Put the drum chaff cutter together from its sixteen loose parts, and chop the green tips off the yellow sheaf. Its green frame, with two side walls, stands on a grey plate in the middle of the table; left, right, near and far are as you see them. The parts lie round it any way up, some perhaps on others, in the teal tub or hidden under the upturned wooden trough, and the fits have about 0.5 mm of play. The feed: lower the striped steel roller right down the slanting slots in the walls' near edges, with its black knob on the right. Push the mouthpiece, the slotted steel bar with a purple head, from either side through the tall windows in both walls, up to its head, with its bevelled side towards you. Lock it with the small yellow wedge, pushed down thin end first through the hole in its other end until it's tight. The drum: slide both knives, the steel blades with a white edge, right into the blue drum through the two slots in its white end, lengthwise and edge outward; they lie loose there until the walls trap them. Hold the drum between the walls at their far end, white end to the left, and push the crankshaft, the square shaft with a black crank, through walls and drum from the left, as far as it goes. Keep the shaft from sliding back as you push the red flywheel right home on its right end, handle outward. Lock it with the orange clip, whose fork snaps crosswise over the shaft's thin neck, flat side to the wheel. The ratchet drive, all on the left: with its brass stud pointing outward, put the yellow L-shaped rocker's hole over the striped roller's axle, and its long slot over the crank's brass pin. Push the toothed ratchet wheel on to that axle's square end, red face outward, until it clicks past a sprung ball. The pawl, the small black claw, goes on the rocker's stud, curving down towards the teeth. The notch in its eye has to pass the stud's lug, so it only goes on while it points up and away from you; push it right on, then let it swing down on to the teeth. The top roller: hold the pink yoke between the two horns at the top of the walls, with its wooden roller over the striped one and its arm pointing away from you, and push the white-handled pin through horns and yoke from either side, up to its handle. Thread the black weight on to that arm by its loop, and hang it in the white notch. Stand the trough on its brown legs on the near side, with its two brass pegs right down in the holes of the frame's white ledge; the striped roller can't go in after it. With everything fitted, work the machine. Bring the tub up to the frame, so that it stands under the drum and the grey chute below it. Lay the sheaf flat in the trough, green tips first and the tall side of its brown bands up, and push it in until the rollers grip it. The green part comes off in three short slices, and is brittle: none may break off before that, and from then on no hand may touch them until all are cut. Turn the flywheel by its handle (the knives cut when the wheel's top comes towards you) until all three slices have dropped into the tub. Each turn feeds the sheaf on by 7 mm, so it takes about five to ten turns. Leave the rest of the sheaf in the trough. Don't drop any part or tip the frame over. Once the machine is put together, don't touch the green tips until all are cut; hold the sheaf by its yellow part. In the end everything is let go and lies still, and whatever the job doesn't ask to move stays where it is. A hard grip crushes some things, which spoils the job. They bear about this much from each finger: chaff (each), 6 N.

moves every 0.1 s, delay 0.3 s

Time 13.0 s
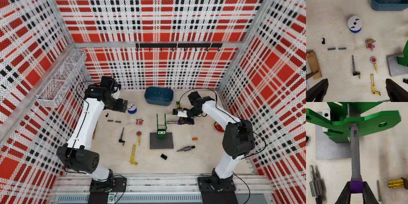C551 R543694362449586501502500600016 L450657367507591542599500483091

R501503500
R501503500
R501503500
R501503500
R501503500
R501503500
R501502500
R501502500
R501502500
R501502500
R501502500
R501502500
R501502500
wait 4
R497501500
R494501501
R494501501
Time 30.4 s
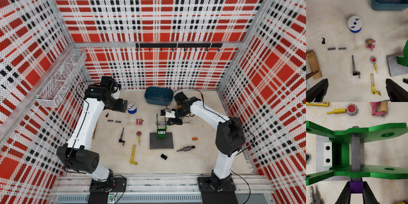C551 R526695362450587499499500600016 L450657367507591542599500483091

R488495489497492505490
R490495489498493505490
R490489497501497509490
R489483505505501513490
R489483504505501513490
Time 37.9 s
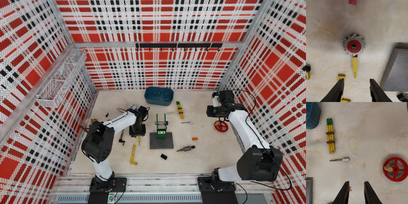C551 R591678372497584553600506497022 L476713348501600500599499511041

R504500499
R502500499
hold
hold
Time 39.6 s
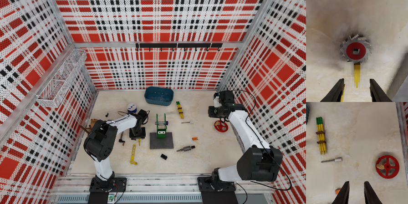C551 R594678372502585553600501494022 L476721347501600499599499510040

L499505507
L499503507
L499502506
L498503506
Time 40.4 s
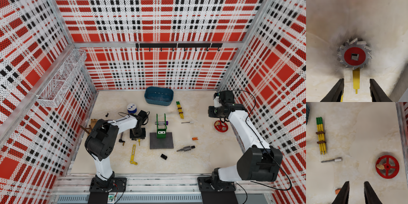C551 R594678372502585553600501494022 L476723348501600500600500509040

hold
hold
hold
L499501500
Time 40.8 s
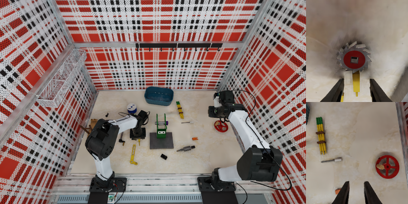C551 R594678372502585553600501494022 L476724348500600501600500508040

L500502500499498500500
L499502500
hold
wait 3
L501499500500499499460
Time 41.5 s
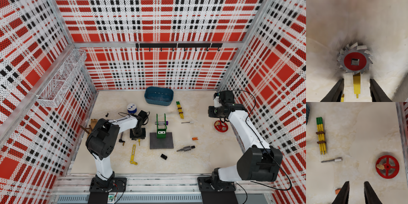C551 R594678372502585553600501494022 L475724348500600500600500509040

L501499500500499499460
L501499500500499499480
L501499500500499499491
L501499500500500499491
L501499500500500499491
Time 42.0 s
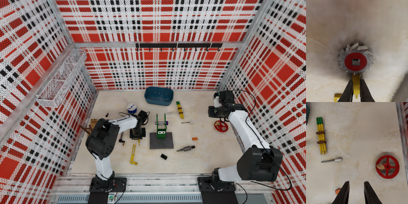C551 R594678372502585553600501494022 L475724348500600500600500509009

hold
hold
hold
hold
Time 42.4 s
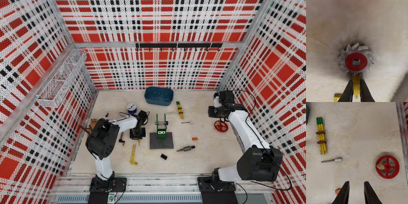C551 R594678372502585553600501494022 L475724348500600500600500510009

L501491500
L502482499
L504467500504504497491
L507452504508508494491
L513449509515514488491
L517454511520520483491
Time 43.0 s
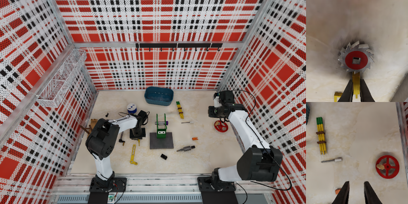C551 R594678372502585553600501494022 L475723347500600499600500510009

L519462511522524481491
L520469511524526480491
L524469514526527479491
L527466516528528478491
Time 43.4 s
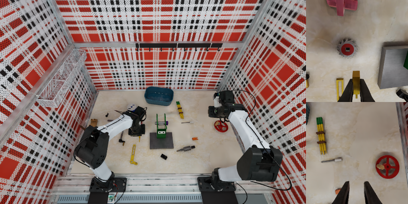C551 R594678372502585553600501494022 L478708350515598514599485496009

L529463518529529477491
L529460519530529477491
L530459518531530476491
L530457516532530476491
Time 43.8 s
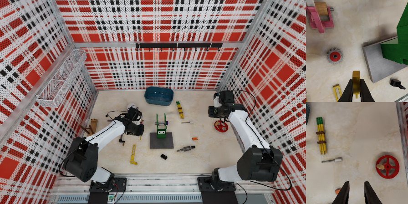C551 R594678372502585553600501494022 L482702351538588528591470470009

L531455514533530475491
L531453512534530475491
L530451511535530475491
L529450510535530475491
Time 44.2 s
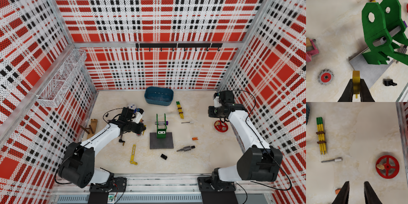C551 R594678372502585553600501494022 L488694356563570534573462443009

L528452509535530475491
L527455507534531475491
L526455505533530475491
L525453503534530475491
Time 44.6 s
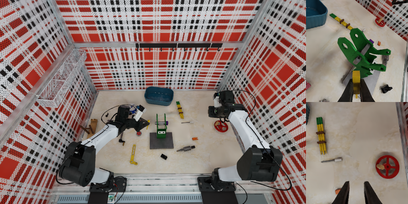C551 R594678372502585553600501494022 L495684360584545531548466419009

L524455502535529475491
L523457502535528475491
L516474500528521481491
L510489496522514488491
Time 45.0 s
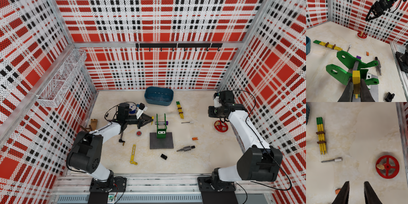C551 R594678372502585553600501494022 L502678362598516514517479404009

L506494494517509493491
L505499494513506495491
L504501494508504497491
L503501495506503498491
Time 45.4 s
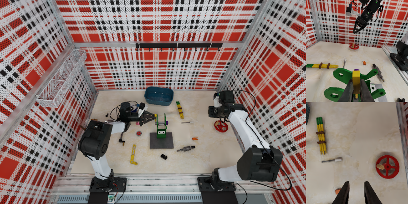C551 R594678372502585553600501494022 L505676364600503504504492400009

L503498495505502498491
L503498496504502499491
L503499496503502499491
L502500496503502499491
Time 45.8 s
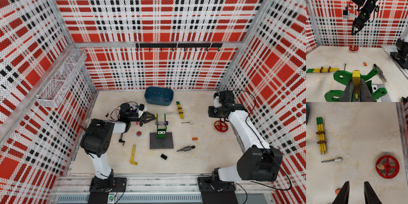C551 R594678372502585553600501494022 L505676363600501503503497400009

L502500496503502499491
L502501497
L502501498
L502500499
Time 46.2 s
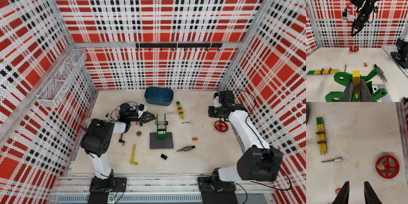C551 R594678372502585553600501494022 L505676363600500502502500400009

hold
hold
hold
hold
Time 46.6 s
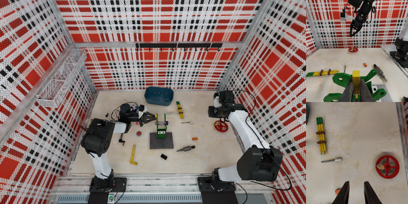C551 R594678372502585553600501494022 L505676362600500501501500400009

L500503501
L500506502
L500508502499499500491
L500508502
L500505501
L500503501
L500502501
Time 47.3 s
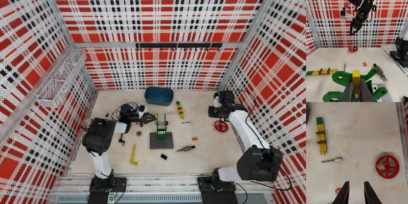C551 R594678372502585553600501494022 L506678363600500501501499400009

L500502502
L500502502
L500503502
L500502501
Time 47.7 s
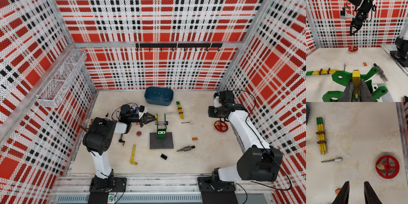C551 R594678372502585553600501494022 L506679363600500501501500400009

L500502501
hold
hold
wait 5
L500499501501499500491
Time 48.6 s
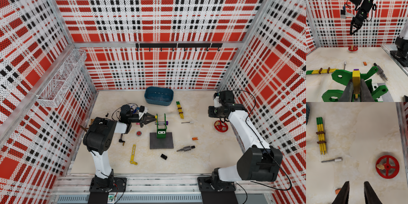C551 R594678372502585553600501494022 L506679363600500502502499400009

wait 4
L501501499
L501503499
L501505499
L501506499
L501505500
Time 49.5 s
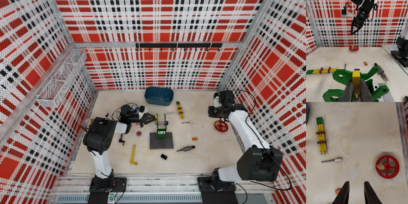C551 R594678372502585553600501494022 L506680363600500502502499400009

L501504500
hold
hold
hold
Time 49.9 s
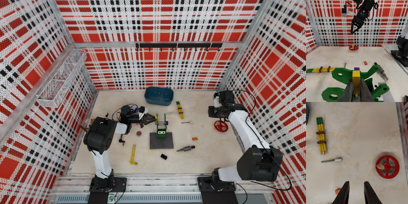C551 R594678372502585553600501494022 L506681363600500502502498400009

L501502499501501499491
L501504499
L501507499
L501509499
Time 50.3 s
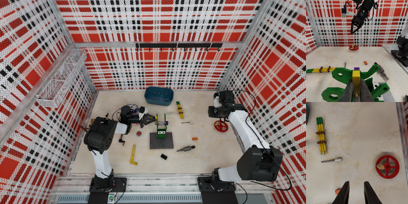C551 R594678372502585553600501494022 L506681363600500502502500400009

L501508499
L502509500
L502509500
L502506500
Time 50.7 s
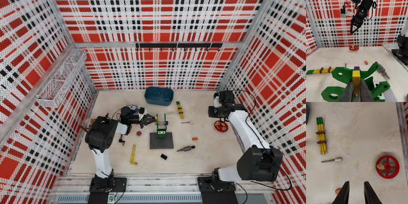C551 R594678372502585553600501494022 L506683363600499502502501400009

L502508500
L502510500
L500500500500500500491
L500500500
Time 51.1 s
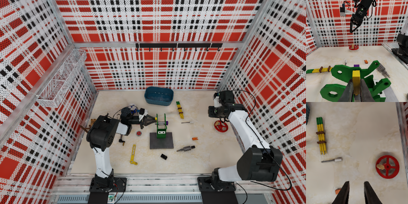C551 R594678372502585553600501494022 L506684363600499501502502400009

L500498500
L500498500
L501498500498500500491
L502498500497501501491
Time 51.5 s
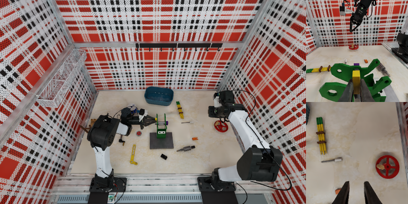C551 R594678372502585553600501494022 L506685363600499501501502400009

L502502499495501501491
L501505499493500502491
L501508499493500502491
L501511498492501502491
L501510497492501502491
L501514497490501503491
L501518497489500503491
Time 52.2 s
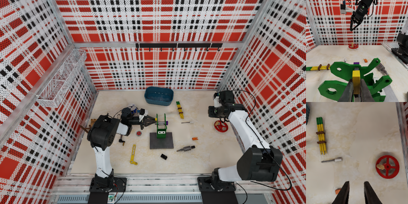C551 R594678372502585553600501494022 L506686363600500502502499400009

L501522496487500504491
L501525496485500504491
L501525496485500504491
L500528495484500504491
L500531495483500505491
L500534495481500505491
L500537494480500506491
L500538494479500506491
L500538494479500506491
L500538494479500506491
L500538494479500506491
L500538494479500506491
L500538494479500506491
L500538494479500506491
L500538494479500506491
L500538494479500506491
L500517497490500503491
L500496500500500500491
L500497499
hold
L500498499499500500520
L500498499499500500520
L500498499499500500517
L499498500
L499498501
L499498501
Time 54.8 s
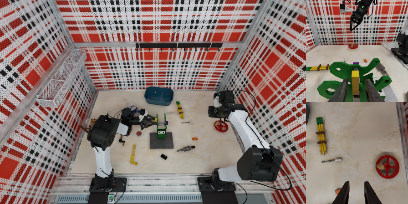C551 R594678372502585553600501494022 L506686362600500501501499400028

L499497501
L499497501
L491497501
L482497501501500500500
L470500505498495503505
L460503511495489505505
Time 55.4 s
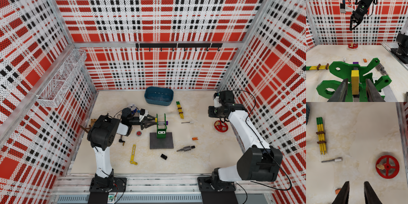C551 R594678372502585553600501494022 L506686362600500501501499400028

L461506519489480510514
L466511525483473513512
L471517530478467516517
L470523533474463517511
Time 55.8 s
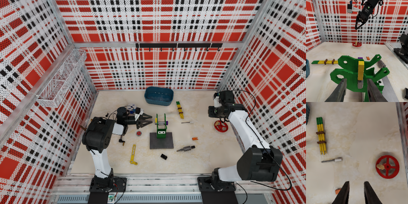C551 R594678372502585553600501494022 L494684367599505516516494402040

L468527536473461518517
L465527538472460519511
L464522540473459519517
L464516540475458519511
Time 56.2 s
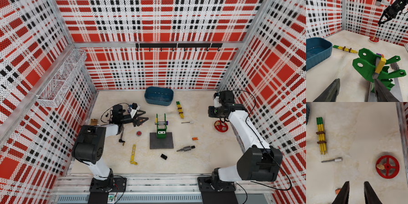C551 R594678372502585553600501494022 L488686374588523541546481413058

L464515537475458519517
L463516535475458519511
L460517534475457519511
L459522533473457519505
